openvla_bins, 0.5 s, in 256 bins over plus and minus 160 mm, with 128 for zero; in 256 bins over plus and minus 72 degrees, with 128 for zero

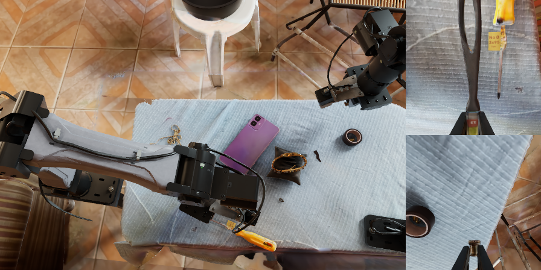R 369 -82 708, 6 32 94, -21 -92 33, 11. L 11 146 646, 10 36 93, -43 85 -29, 13. Camera 718, -8 -36 -93

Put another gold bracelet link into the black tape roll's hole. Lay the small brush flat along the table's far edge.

133 172 128 125 134 142 11 149 35 160 126 117 99 0
